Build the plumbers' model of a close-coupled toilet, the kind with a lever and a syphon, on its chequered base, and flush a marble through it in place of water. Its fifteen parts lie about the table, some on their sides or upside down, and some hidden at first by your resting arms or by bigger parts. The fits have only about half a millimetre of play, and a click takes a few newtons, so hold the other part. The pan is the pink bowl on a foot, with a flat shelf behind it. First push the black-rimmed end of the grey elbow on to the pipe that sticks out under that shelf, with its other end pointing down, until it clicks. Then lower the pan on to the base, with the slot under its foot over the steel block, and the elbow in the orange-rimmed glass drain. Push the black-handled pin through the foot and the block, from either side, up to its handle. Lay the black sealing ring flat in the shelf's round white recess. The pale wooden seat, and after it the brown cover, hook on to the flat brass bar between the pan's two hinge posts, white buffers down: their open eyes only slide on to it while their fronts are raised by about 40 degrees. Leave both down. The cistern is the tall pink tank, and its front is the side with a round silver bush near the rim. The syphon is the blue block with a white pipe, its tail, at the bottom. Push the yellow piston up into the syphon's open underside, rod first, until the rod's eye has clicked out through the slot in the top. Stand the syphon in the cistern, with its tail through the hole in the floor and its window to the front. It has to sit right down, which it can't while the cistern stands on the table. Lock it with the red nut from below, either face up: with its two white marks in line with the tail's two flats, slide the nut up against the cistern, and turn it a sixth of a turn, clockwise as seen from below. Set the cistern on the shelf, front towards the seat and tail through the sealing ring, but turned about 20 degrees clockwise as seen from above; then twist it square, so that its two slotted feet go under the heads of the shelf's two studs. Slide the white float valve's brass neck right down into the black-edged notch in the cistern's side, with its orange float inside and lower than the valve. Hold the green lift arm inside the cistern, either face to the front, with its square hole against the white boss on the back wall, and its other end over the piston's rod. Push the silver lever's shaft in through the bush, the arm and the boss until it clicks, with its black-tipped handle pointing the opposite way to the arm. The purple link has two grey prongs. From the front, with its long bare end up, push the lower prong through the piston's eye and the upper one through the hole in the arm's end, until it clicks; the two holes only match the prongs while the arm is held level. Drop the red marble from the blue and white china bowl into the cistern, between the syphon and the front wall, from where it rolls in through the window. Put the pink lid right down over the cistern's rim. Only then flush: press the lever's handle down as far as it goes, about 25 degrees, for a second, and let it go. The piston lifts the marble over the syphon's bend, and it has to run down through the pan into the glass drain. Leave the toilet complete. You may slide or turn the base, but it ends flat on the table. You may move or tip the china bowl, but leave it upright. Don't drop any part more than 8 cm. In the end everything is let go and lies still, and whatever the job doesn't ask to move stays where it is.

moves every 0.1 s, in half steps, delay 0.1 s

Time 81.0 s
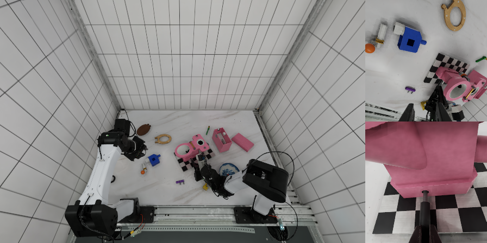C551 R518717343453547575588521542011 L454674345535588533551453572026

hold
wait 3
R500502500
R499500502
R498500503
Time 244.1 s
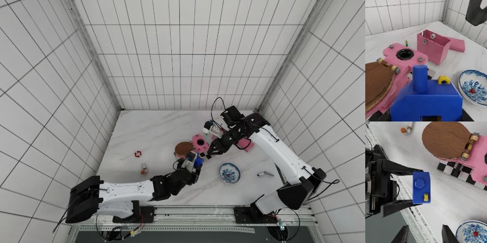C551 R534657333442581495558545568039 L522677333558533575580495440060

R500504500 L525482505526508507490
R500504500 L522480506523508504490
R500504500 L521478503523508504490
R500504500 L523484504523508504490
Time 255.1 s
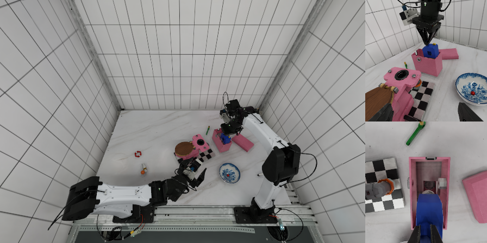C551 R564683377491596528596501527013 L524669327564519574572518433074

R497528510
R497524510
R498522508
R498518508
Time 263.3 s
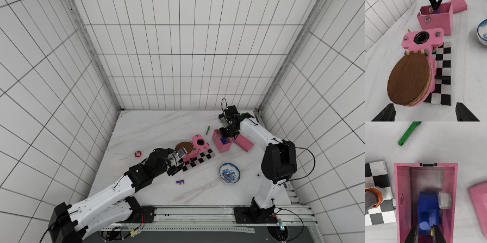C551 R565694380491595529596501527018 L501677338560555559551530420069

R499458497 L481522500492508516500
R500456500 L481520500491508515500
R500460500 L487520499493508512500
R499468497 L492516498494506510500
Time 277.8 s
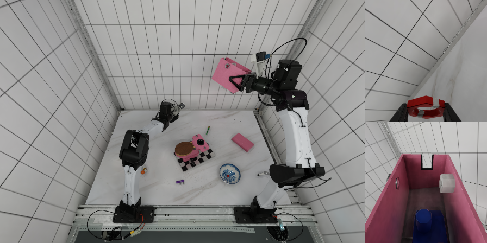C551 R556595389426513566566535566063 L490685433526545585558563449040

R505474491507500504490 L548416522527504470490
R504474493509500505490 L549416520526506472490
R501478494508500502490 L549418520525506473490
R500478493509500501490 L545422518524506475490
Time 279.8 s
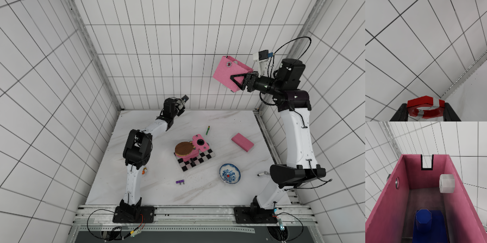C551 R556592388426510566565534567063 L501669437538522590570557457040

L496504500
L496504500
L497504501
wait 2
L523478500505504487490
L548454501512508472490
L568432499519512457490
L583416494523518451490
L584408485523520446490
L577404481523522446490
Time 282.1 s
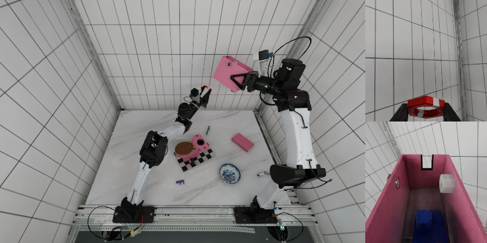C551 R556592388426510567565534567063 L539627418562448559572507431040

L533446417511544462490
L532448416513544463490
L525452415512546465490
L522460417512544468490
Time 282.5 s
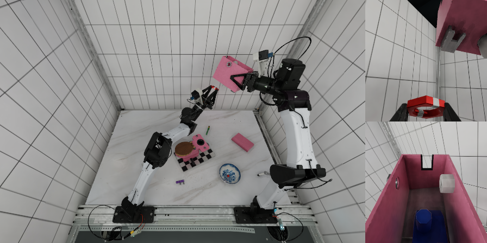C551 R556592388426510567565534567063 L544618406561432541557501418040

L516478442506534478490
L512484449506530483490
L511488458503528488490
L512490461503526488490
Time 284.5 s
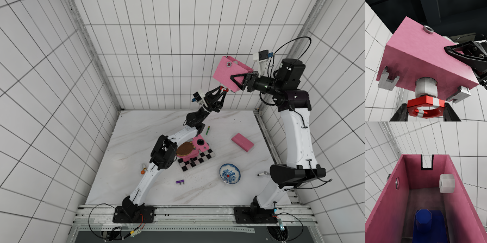C551 R556592388426510567565534567063 L550608389555418517528500404040

L495494497
L495494497
L495494497
L496494495
L496494495
L496494495
L497496498
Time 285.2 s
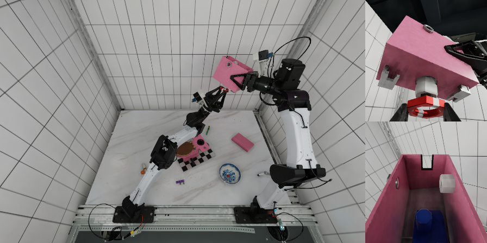C551 R556593388426510567565534567063 L550608389555418517528500404040

L497496498
L498496499
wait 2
L495494504503498499490
L495492509503496499490
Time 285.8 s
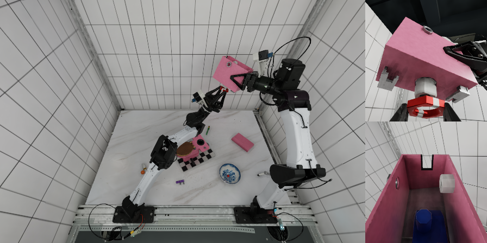C551 R556593388426510567565534567063 L549607389554418516528500404040

L495494509
L503506511
L506514513
L508514514
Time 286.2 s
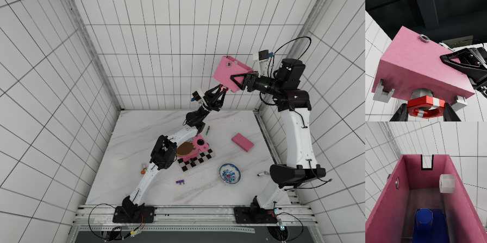C551 R556592388426510567565534567063 L548604388553416514528502404040

L510512511
L512510507498500503490
L512508507
L510508511
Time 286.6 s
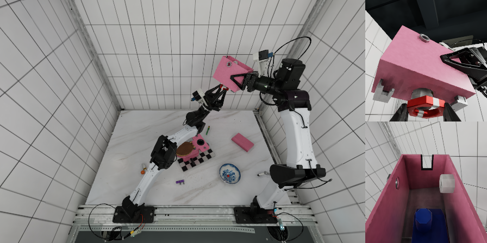C551 R556592388426510567566534567063 L549604388553416514528502404040

L509508512
L510508511
L508508510
L507506511
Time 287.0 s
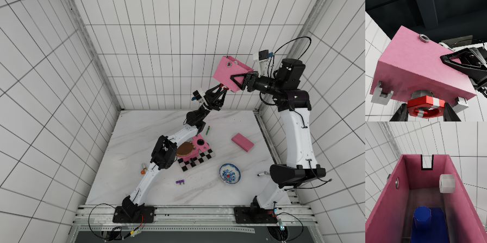C551 R556592388426510567566534567063 L549604388553416514528502404040

L507504511
L507504511
L505506510
L505510510
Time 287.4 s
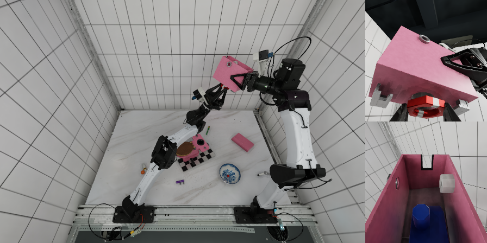C551 R556592388426510567566534567063 L549603388553416514528502404040

L505510510
L505510510
L505510510
L507510509
L505510508
L501506505
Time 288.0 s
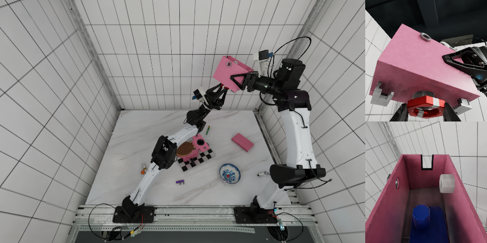C551 R556592388426510567566534567063 L550604389554417514528502404040

hold
hold
hold
L500498500
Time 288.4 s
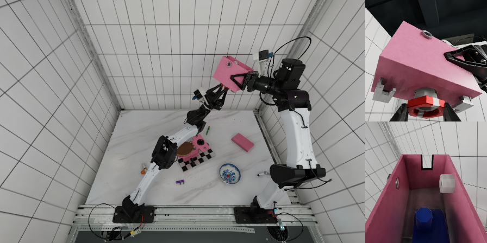C551 R556592388426510567566534567063 L550604390554417515529501404040

L502496501
L502494501
L502492501
L503494499
L504496500
L504496500
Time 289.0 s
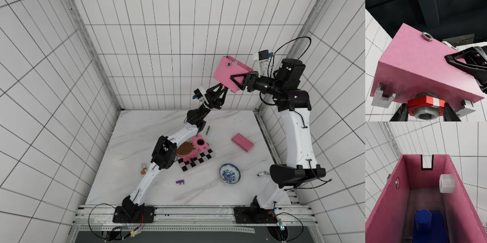C551 R556592388426510566565534567063 L550603390554417515529501404040

L504496500
L504496500
L504496500
L504498500
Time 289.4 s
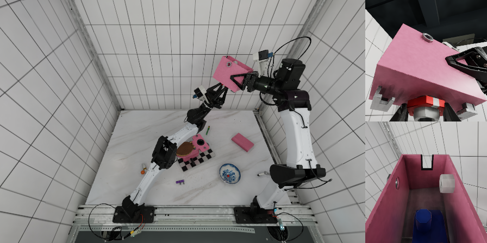C551 R556592388426510566565534567063 L550602390554417515529502404040

hold
hold
hold
hold
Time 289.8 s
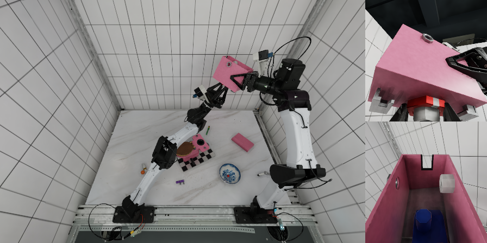C551 R556592388426510566565534567063 L550601390554417515529502404040

hold
L503496499
L504490500
L504490500
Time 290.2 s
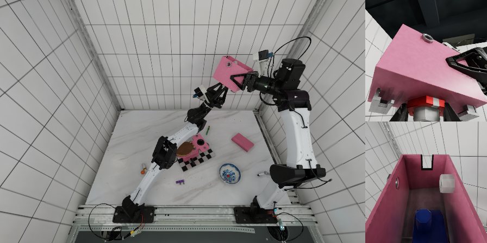C551 R556592388426510567565534567063 L551601390554417515529502404040

L503494499
L502494497
L500494496
L500494496
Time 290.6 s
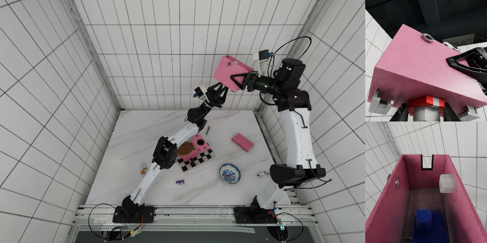C551 R557592388426510567566534567063 L551601390554417515529501404040

L500494496
L500494496
L500494496
L500494496
L500494496
L498494496
L498494496
L498494496
L499494497
L499496497
L499494497
L498494496
L498494496
L498494496
L497494498
L497494498
L497492498
L497492498
L497492498
L495492497
L497494498504494500490
L500496500506490501490
L500496500510478503490
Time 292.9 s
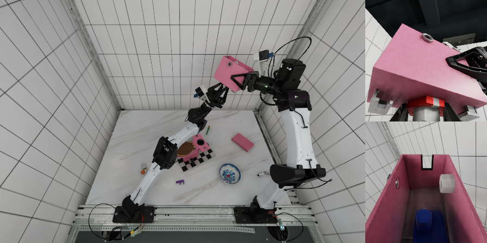C551 R557593388427511567566534567063 L551601390554417515530502404040

L500496500511470504490
L498496499513460505490
L498496499514456504490
L498496499514452504490
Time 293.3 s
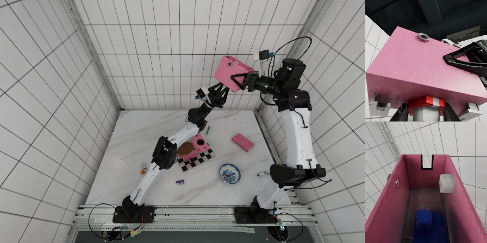C551 R557592388427510567566534567063 L552601390555418519541507409040

L500498500517450503490
L500500500516450505490
L500500500516450505490
L500500500516450505490
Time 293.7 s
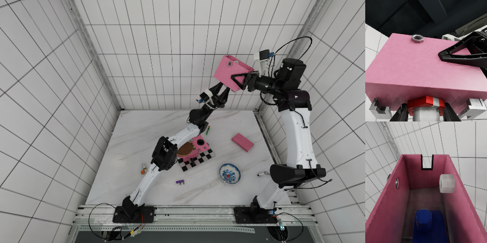C551 R557592388427510567566534567063 L552601390552418525560515421040

L500502500516450505490
L500502500516450505490
L500502500516450505490
L500502500516450505490
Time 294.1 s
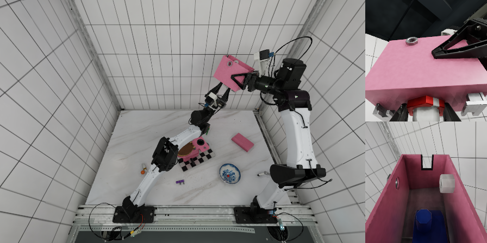C551 R557592388427510567566533567063 L553601390548417530576522438040

R499504497 L500502500516450505490
R499504497 L501504498516452505490
R499504497 L501504498516452505490
R498506499 L501504498514456504490
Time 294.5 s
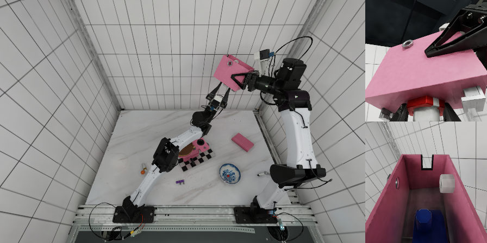C551 R557592388426509567566534567063 L553601390544417534586528458040

R501506498 L503506499514458504490
R500508500 L504506500513464501490
R500508500 L504506500512468500490
R500508500 L504508500509478501490
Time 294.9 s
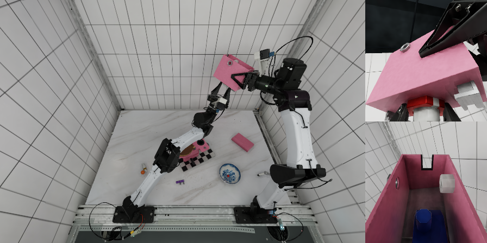C551 R557591388426509567565534568063 L553600390539416537592532476040

R500508500 L503508499504486500490
R501508498 L504508500504492500490
R500508500 L504508500503494499490
R500508500 L504508500503494499490
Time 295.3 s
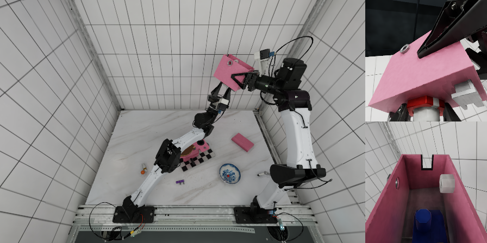C551 R557591388426509567565533568063 L553600390538415537593533481040

R500508500 L504508500503494499490
R500508500 L504508500502494501490
R500506500 L503506502
R500506500 L503504502
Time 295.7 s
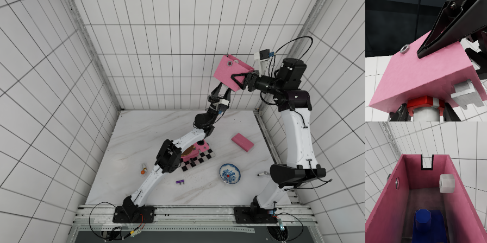C551 R557592388426509567566533568063 L553601389536414537593532482040

R500504500 L502504501
R502504501 L500502500500498500514
R502504501 L499500502500500500506
R502504501 L499500502498500499505
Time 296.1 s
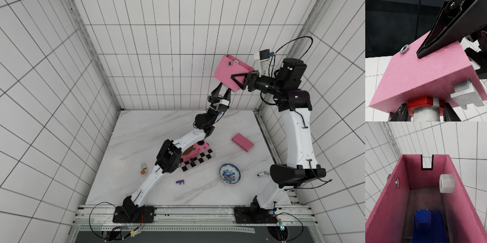C551 R557592388426510567566533568063 L554601389536414537593532484044

L495498501498506496500
L486514501499508497500
L478534501499508497500
R498496499 L473550498499508497500
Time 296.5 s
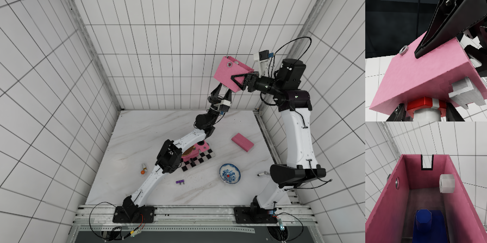C551 R557594387427513567566536566063 L554603390536415539593533487046

R500480504511500502490 L466550494500510496500
R500466507520500502490 L439518489495504492500
R501462505522500502490 L412492491489496491500
R503462507521500501490 L384462491486490489500
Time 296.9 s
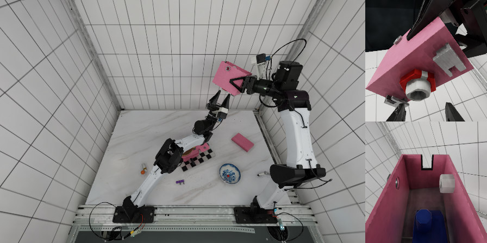C551 R556597387426516565566540564063 L553614390539418542592537486046

R504466505518502501490 L392444493491492483500
R503468502516502500490 L388448496490488482500
R503472502513502501490 L395474504482488487500
R504480500511502502490 L396500514473484495500
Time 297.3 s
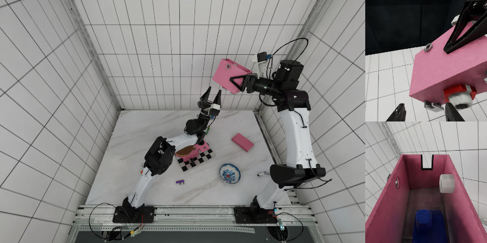C551 R556595388426513566565537566063 L540605387533418547594534493046

R504486500507502500490 L415500517478490494500
R503492499 L411486516482488491500
R504498498 L409486515482488491500
R504500498 L403490519477486496500
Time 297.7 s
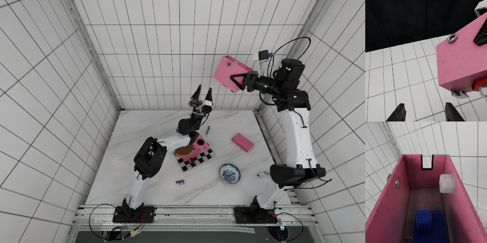C551 R556593388426510566565535568063 L528602387528422556594533499046

R504500498 L421492515483492494500
R492524490499508497490 L422480516490494494500
R481550481500514493490 L425476520493494496500
R473572475501520491490 L421476527494494499500
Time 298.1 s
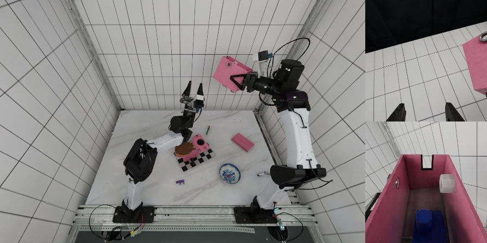C551 R556595388427511568566535566063 L517597388522424561595532505046

R478540478507516492490 L436486522
R483526483514520492490 L443472517504502498500
R487526487517524491490 L452460518510506499500
R478550482513526489490 L447442522516506500500
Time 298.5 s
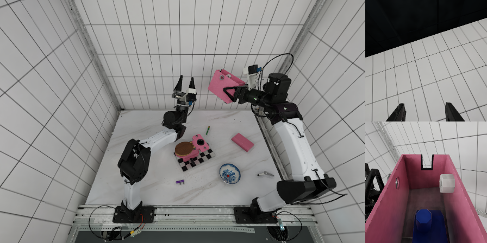C551 R551607384432517572572535560063 L508591391519424562594533512046

R484534488511520490490 L457456516513506498500
R488532493512522491490 L466464522513510501500
R491532495515526490490 L474474531511512504500
R484552484513528489490 L466462540516512505500
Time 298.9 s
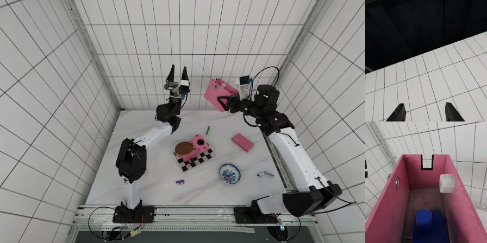C551 R546617381439521577578531554063 L500578391516416552593531519046

R488532486512522491490 L474484540507512504500
R492528490514524492490 L490510536498514503500
R494528494516528493490 L509532531491516504500
R488544486517530491490 L511538532489516503500
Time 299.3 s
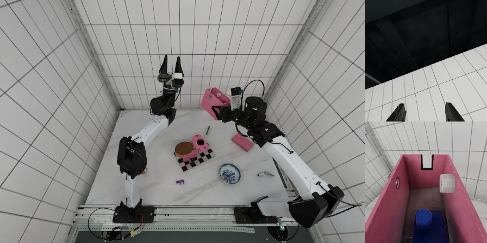C551 R542627377447524581584526547063 L494570392516412544592529525046

R481554481512530491490 L512536531490516501500
R483554485512532491490 L509536531488516500500
R490548489514536492490 L509534528489514498500
R493546489515538495490 L503526523491510499500
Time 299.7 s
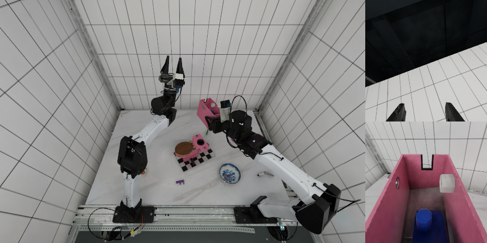C551 R535641372456528585590518540063 L496572394519413545593531521046

R494546487514538497490 L497516512494506499500
R494548487514538497490 L496510507
R493554489512538496490 L496502502
R492564490510540495490
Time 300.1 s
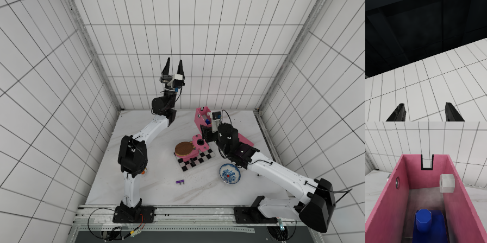C551 R530651368467527591595511531063 L496575397521414548594532516046

R491572492506538494490 L498496496
R500554496505534496490 L498496496
R508546498507530497490 L498496496
R512538500507528500490 L498496496
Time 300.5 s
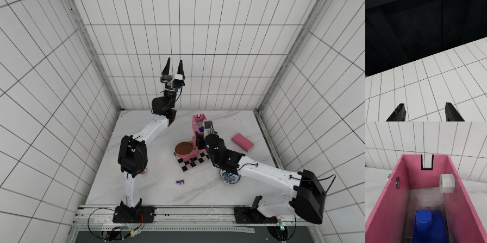C551 R526662365478527594598506521063 L496576397521415548594532516046

R509542496505524499490 L498496496
R505546496503522495490 L498496496
R508542495503518495490 L498496496
R511536497502516497490 L498496496
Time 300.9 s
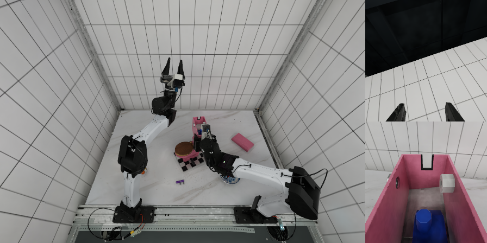C551 R524666365485526596599506514063 L496576397521415548594532516046

R515534498502514497490 L499496497
R516532500502512497490 L499496497
R514536499502510497490 L499496497
R513538498500510496490 L499496497
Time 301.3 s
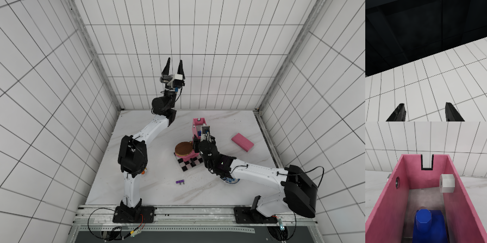C551 R524668365487524596599506512063 L496576397521415548594532516046

R513536498500510496490 L499496497
R513530498500510496490 L499496497
R513524498500510496490 L499496497
R513520498501510494490 L499498497
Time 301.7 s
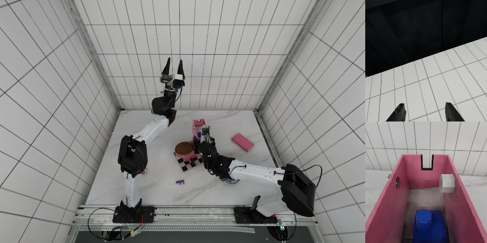C551 R524671365487524596599507512063 L496576397521415548593532516046

R513520498500508493490 L499498497
R511522497500508493490 L499498497
R511522497500508493490 L499496497
R511522497500508493490 L499498497
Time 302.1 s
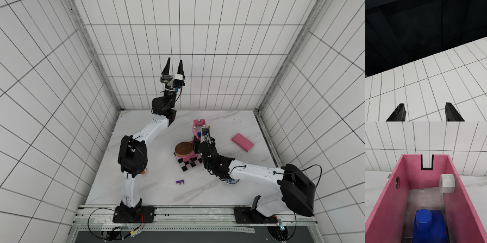C551 R525671365488524596599507510063 L496576397521415548593532516046

R508514498499506495490
R505504499 L499498497
hold
hold
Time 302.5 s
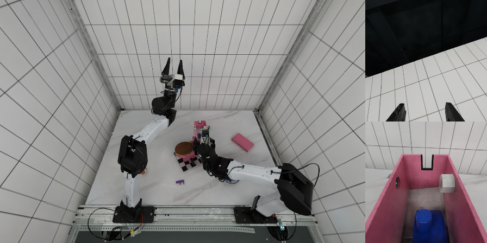C551 R526673365492524597600504508063 L496575397521415548593532516046

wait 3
R500504500
R501508498500498500490
R501508498
R501508498
R498504499
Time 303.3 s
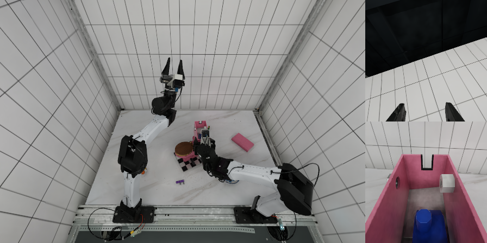C551 R526674364492525597600504507063 L496575397521415548594532516046

R497504501
R497504501
R497506501
R497506501
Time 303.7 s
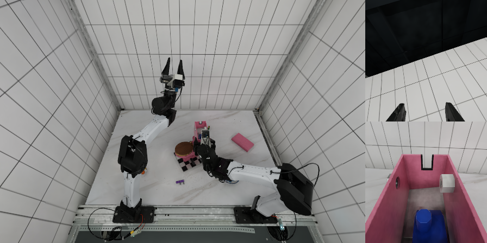C551 R526674364492524597600504507063 L496575397521415548594532516046

R497508501
R497510501
R497510501
R497512501
